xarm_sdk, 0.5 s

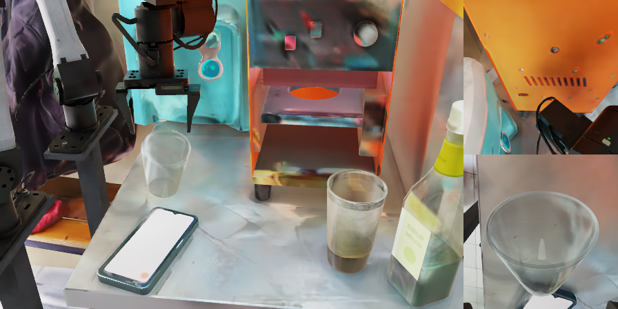R 217 15 112, 1 -13 -99, 98 18 -1, 91. L 192 112 418, 86 -2 -50, -3 -100 -1, 92. Camera 437 -721 499, -12 85 -51, 99 12 -2
right.set_servo_cartesian([216.9, 14.7, 112.0, -179.2, 7.6, 100.5])
right.set_gripper_position(842)
left.set_servo_cartesian([192.4, 112.3, 417.9, -178.5, -59.8, -3.2])
left.set_gripper_position(850)

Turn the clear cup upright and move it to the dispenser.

right.set_servo_cartesian([218.4, 14.6, 70.2, -179.7, 7.2, 100.9])
right.set_gripper_position(850)
left.set_servo_cartesian([192.4, 112.5, 418.0, -178.4, -59.8, -3.2])
